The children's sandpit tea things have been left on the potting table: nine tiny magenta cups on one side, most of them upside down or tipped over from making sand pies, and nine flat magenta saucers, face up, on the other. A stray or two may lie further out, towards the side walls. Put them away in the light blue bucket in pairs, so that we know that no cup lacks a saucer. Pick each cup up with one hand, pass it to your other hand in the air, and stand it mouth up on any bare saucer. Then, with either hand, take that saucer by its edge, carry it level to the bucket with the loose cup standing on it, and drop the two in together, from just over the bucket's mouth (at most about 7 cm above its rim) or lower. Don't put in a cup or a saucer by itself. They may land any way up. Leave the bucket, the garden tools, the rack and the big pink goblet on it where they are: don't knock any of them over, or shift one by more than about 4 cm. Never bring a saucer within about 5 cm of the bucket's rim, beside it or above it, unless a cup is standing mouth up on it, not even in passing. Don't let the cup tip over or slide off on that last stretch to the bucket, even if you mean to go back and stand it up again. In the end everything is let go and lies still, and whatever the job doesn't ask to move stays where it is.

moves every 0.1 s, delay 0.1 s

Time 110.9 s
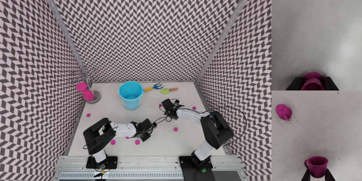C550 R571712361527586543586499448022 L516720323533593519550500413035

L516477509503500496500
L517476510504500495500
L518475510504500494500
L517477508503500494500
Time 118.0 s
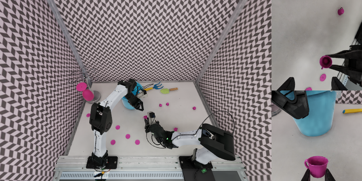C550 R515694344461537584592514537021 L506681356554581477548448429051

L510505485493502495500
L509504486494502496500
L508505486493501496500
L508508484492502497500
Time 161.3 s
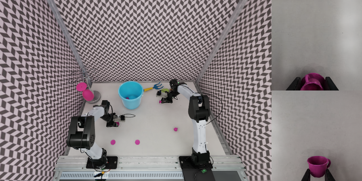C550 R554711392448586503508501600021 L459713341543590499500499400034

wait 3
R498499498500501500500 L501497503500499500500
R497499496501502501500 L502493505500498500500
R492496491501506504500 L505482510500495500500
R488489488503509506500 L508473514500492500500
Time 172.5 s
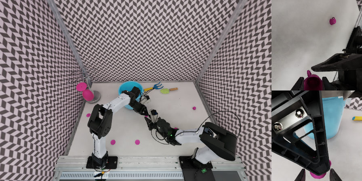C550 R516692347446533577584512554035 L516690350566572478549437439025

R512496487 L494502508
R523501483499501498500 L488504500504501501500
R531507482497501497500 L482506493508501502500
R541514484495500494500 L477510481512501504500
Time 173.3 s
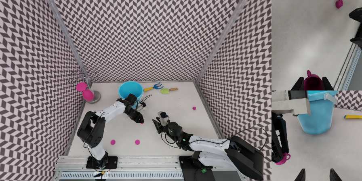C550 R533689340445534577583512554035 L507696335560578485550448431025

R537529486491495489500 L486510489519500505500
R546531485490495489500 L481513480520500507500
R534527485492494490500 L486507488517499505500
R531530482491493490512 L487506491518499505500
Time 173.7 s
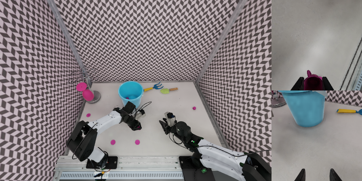C550 R545690339447538575584510554035 L502700326556583494550461423025

R533535480489492489512 L485508490518498505500
R541535479488493489506 L481512481519498506500
R529529481490492491500 L486507489516497505500
R525533477489490491500 L487506491517497505500
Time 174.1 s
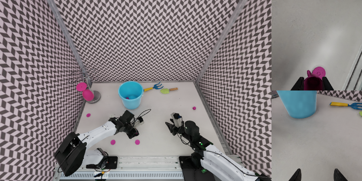C550 R558693337449544574584505554046 L497703317552585505550474417025

R527535475488489492500 L486508489517496505500
R536534474488491492500 L482512480519497506500
R523527476490490495500 L486508489515495505500
R514525474491488496500 L490504500513494504500
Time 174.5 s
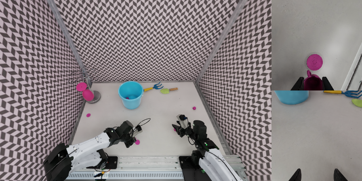C550 R571699334454553571584502554046 L493707307549586515547488412025

R510523476491487496500 L493502507510493503500
R514519481493490496500 L493502505509494502500
R511515484494491497500 L494501503508495501500
R507510486496491498500 L495499504507495501500
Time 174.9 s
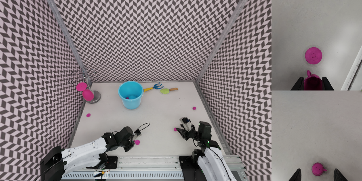C550 R577706330453562563581502559046 L491709306547586521549495413025

R505507488498492499500 L496499506507495501500
R502505490498493500500 L497499506506496501500
R498506492498494500500 L496500507505496501500
R496507493497495500500 L497499508504496501500
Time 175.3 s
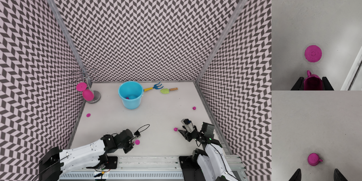C550 R580708328453564560578499562046 L490709305546585524550497413025

R497508495497497500500 L498498508503497501500
R499510495496499499500 L499498508503497501500
R501511496496500499500 L499498507503497501500
R500510497497500499500 L499498506503497500500
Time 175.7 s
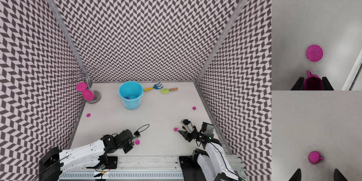C550 R580709328452565559577499563046 L490709305546585525550498414025

R500509496497500499500 L500498505502498500500
R499507495497500500500 L501498504
R499507495497500501500 L502498502
R498507494497500501500 L502498501
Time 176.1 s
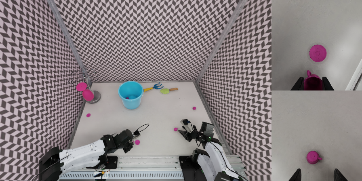C550 R580709329453566559577498563046 L489709306544585527552500415025

R498507494497500501500 L502497501
R498507494497500501500 L502498501
R499506495497500501500 L502498501
R499504496 L502498500
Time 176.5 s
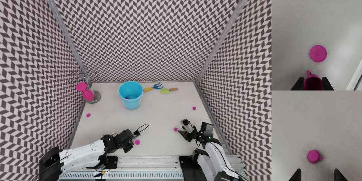C550 R580710328453567558577499564046 L489709307545585528552501415025

R499503497 L501498500
R499502498 L501498500
R500502498 L501498500
hold
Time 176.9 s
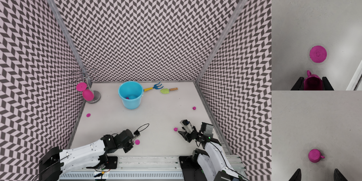C550 R580711328453567557577500564046 L490709307545585528552500415025

hold
hold
hold
hold
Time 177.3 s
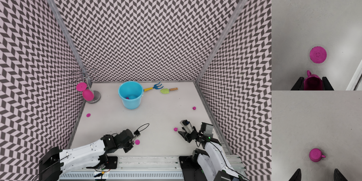C550 R580711327453568557577500564046 L490708307545585528552500415025

R498504503500498500500 L510503503
R497508505500497500500 L520505507
R496511509501495500500 L525507509501501499500
R495510514503494499500 L526508509
R494508518506494498500 L520506508502501497500
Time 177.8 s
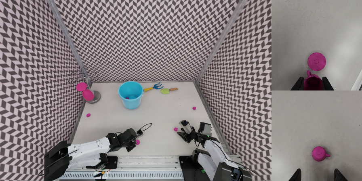C550 R578716327450570550575506566046 L494712308542587526551501414025

R493507520507494498500 L518503508502501496500
R494505519508496498500 L512503506502501497500
R496503520508497498500 L508504503501501497500
R498500518507500498500 L505504502
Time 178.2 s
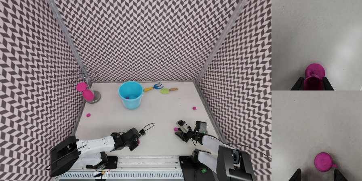C550 R575720330446569548569505572046 L498713310545585527551500414025

R499500514505501499500 L502505501
R501500509503502499500 L499508499
R502500506 L498510498
R501500504 L497512497
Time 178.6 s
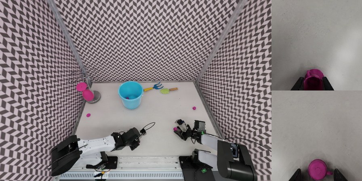C550 R575721332446568550569501572046 L500712311547584528551500414025

R501500503 L495514496
R501500503500502500494 L494514496
R501500502500501500494 L494514496
R500500501500501500491 L495513496
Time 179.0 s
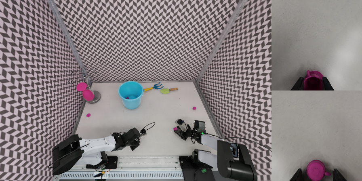C550 R575721333447568551570501572041 L500714311547584528551500414025

R500500501500500500494 L495513496
R500500500500500500487 L494511496
R500500500500500500487 L494511496
R500500499500500500491 L494510496
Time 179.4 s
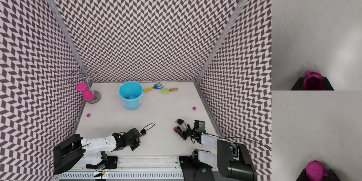C550 R575721333447568551570501571031 L501714311547584528551500414025

R500500499500500500492 L494510496
R500499500500500500494 L494508496
R500500499500500500494 L497505498
R500493503500500500504 L499502499
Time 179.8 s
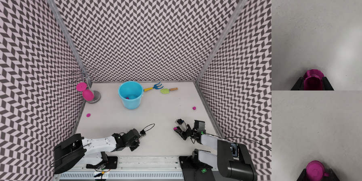C550 R575721333447568551570501571031 L499717310546585527550500413025

R501487506
R502480509 L499500500500500500526
R502475514 L499500500500500500526
R502478512 L499500500500500500517
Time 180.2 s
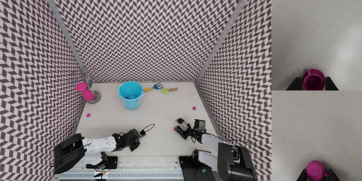C550 R575717335448568551570500571031 L499717310546585526550500413050

R501484508
R500491504 L500502500
R500493503 L500504500
R501493504 L500507500
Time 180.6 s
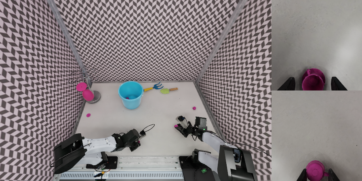C550 R576715335447569550570502571031 L499717310546585526549500413051

R501492506 L500508500
R501491507 L500508500
R501491507 L501506501
R501492506 L502504501
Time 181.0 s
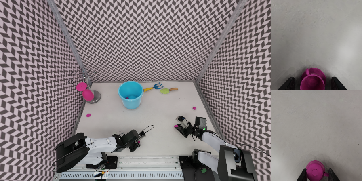C550 R576714336447569550570502571031 L498720309545585526549500413051

R500496504 L502503501
L500503501
L499503500
L498503499500499501494
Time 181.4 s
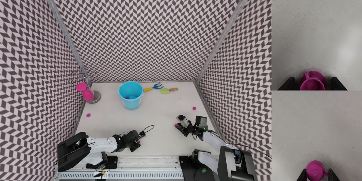C550 R576713337448568551570501571031 L499720310547584527549500413051

L498503499499499502494
L498503499499499502492
L498503499
L498503499
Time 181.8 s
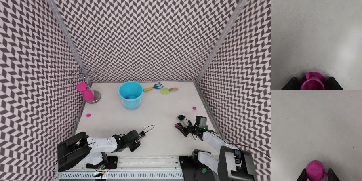C550 R576713337447568551570501571031 L499720310547584527550501413041

L497503499
L497503498
L497503498
L497502498499500502494
L497503499499500502494
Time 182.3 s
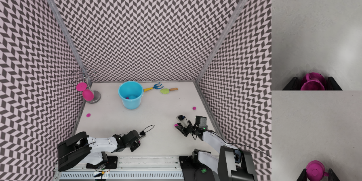C550 R576713337447568551570501571031 L499720310547584528550501413040

L497502499499500501489
L498502499499500501492
L498502498500500501493
L498501498500500501494
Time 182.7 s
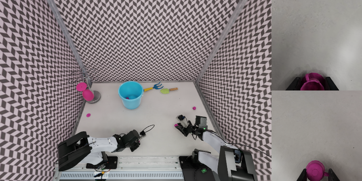C550 R576713337447568551570501571031 L500720310547584528550501413035

L498502499500500501494
L501495500499500501504
L503490501
L503489502
L505486503
L509483505502500497500
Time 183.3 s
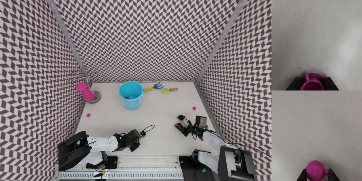C550 R576713337447568551570501571031 L498720310542587525550501413035

L512481506503500496500
L515478509503500494500
L517477509504500493500
L518475510504500492500
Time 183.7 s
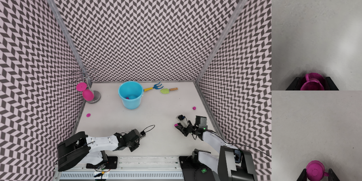C550 R576713337447568551570501571031 L497719309539589524550501413035

L519474510505500492500
L518476510505500492500
L517479509505500491500
L516481508504500492500
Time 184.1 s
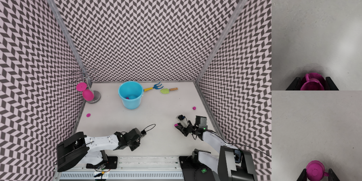C550 R576713337447568551570501571031 L498718310539589524550501413035

L516482508504500492500
L516482508504500492500
L517482509505500491500
L515483508505500492500
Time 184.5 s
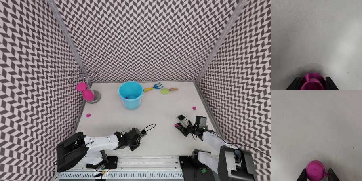C550 R576713337447568551570501571031 L499716310541588524550501413035

L512487506504500493500
L508493504502500496500
L504497502
L502499501
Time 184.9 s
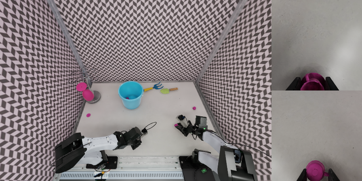C550 R576713337447568551570501571031 L502713312546585527550500414035

hold
hold
hold
hold
L499502499
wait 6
R499499500498500500500 L499498503
R497498501497501501500 L498495506
R493496502492503503500 L497487515500497500500
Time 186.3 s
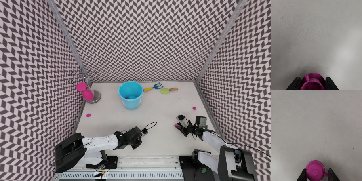C550 R575712338447568551570501572031 L503713312546585527550500414035

R490495502487505504500 L495480523500496501500
R488495502484507505500 L493474530500495501500
R488495501482508506500 L491472531500495502500
R491498498482508505500 L489477525499497502500
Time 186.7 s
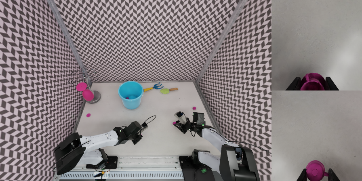C550 R571709340446570546571510569031 L503704322545583532557500418035

R491499498482509505500 L488478523498497503500
R491498498482509505500 L488478523498497504500
R490498498482508505500 L489478524498497503500
R490497499482508505500 L489477525498497503500
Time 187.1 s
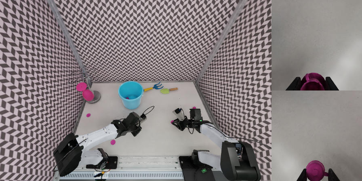C550 R567707342444574539575524562031 L502695332544583535562500422035

R490497499482508505500 L487478525497496504500
R490497498483508505500 L488479523497496504500
R490497498483508505500 L489478524497496503500
R489496498482508505500 L488479524497496503500
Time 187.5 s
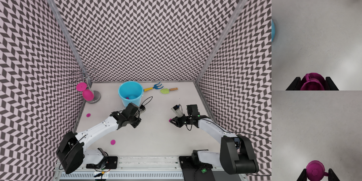C550 R564704344443576532577536553031 L500686342541583538567501426035

R490496498483507505500 L488480523497496503500
R489495498482507505500 L489479525497496503500
R488495497482507506500 L489479526497496503500
R488495497482506506500 L489480525497496503500
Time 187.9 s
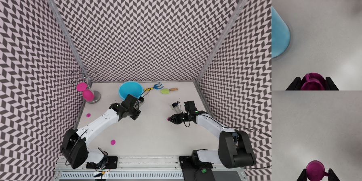C550 R560702346442577525578546542031 L499677352538583541572501431035

R487494496482506506500 L487482527497495503500
R486493496482506507500 L487484528496495502500
R485493495483506507500 L487486528496495502500
R485493496482506508500 L487490530496495502500
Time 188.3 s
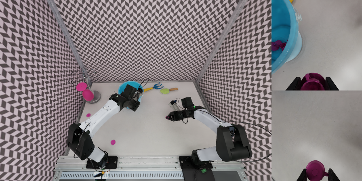C550 R557700347440578518578554531031 L497669364535583544577501437035

R485493496481506508500 L487492532496495502500
R486493497482505507500 L488494532497495502500
R485492496482506508500 L487498534497494502500
R484491495481506508500 L487502535497494502500
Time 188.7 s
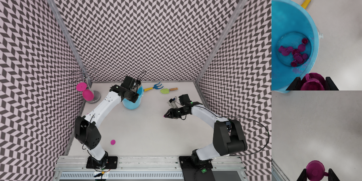C550 R553698349436576511577561518030 L495665376532583545582500442035

R485492495482505508500 L487503533497495502500
R484490496480506508500 L487507532497495502500
R482489497478507509500 L487509530497495502500
R480487498476508509500 L489509523497496502500
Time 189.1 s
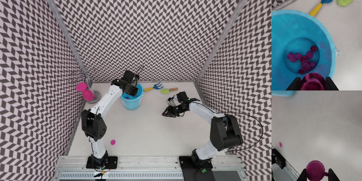C550 R548695351432573504574568504030 L494665388529584547585500447035

R479487498475508510500 L489509517497496502500
R479487497474508510500 L490507507497498502518
R480487496474509510500 L492504503498498501518
R479486497474509510500 L492503501498499501512
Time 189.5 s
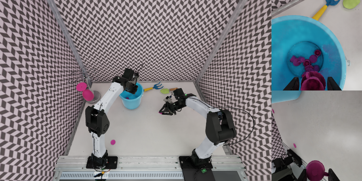C550 R542691354427568496567572484030 L493667392528584546586500449051

R479486497474509510500 L492503501
R479485499473508510500 L494502498499498499500
R480486499473508510500 L496502495499497497500
R480485499473508510500 L502500485501496490500
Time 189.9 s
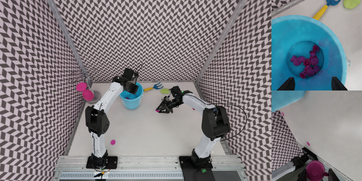C550 R536687357421560489559572464030 L493668392527584546586500449051

R480485498473509510500 L508495477503495484500
R479484499473509510500 L514484471506493478500
R479484500473509510500 L520473475510492473500
R479484502474509510500 L525473476511492471500
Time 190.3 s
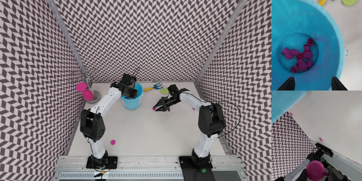C550 R530683358415551485550566443030 L493670382535581548589487456051

R479484504474508511500 L527478475510493471500
R479484506475508511500 L525482476510493470500
R479484507475508511500 L524483477510492470500
R481484506477508510500 L523484478510492470500
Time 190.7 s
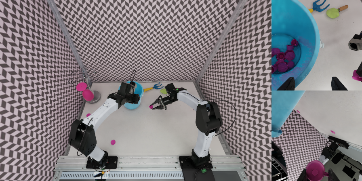C550 R524680360410540483539555426030 L499671372549568555587468462051

R482484506479507510500 L523483480510492470500
R487488504483505508500 L522486481511492469500
R491493501486503506500 L520487484511491470500
R495498498490502505500 L514484491510492477500
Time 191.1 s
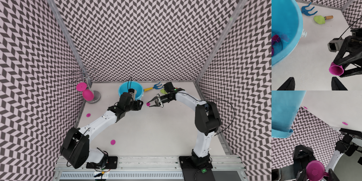C550 R519675363407532484530546416030 L505674362560552561579448466051

R498501496492501503500 L512482497510492479500
R499502495494500503500 L509481500510493481500
R500499495496499503500 L507488497509494483500
R500500494497498503500 L506490496507494485500
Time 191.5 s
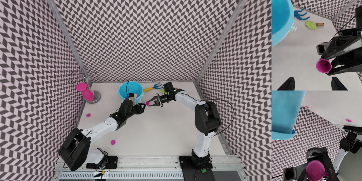C550 R519675363406530484528542414030 L509674360564540566571438468051

R500500495498498502500 L505490498507495487500
R500501496 L505492499506495489500
R501502497 L504497500505496491500
R501502498 L504501499504496493500
